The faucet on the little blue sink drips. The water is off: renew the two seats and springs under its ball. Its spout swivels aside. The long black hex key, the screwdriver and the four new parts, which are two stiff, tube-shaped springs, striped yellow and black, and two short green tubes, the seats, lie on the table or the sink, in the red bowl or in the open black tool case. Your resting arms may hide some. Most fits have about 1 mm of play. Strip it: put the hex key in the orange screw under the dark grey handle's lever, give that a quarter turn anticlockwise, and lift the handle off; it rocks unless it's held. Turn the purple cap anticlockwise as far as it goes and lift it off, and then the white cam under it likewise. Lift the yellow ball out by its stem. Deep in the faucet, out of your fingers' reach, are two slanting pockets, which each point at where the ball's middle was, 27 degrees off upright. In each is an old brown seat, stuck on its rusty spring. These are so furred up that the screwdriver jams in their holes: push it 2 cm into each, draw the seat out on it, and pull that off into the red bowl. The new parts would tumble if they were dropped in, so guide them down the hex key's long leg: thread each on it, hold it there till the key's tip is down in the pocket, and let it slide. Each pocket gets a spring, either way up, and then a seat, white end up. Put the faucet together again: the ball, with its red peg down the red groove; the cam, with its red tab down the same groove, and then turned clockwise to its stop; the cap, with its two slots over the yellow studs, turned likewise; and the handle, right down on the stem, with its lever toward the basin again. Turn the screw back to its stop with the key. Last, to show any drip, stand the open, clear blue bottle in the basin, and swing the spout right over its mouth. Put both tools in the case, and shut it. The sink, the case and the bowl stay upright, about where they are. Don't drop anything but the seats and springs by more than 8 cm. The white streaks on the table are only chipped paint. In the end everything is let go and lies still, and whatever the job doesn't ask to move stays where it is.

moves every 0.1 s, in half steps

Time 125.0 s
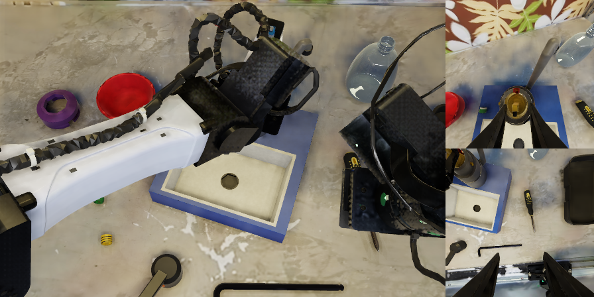C561 R551627300503595531599500490065 L516640353518566573594509468035

L497502511
L496500509
L496500509
L496502509
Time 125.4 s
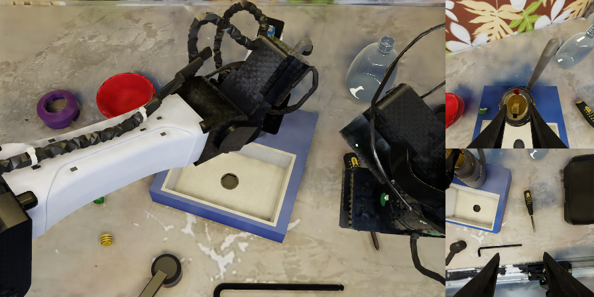C561 R551627300503595531599500490065 L516640353518566573594509468035

L496502507
L497502505
hold
hold
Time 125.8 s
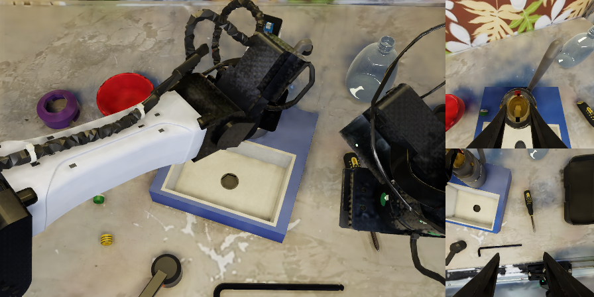C561 R551627300503595531599500490065 L516640354519567572594509467035

L500502500500500500465
L500500500502500499465
L500500500501498498485
L500500500499498498493
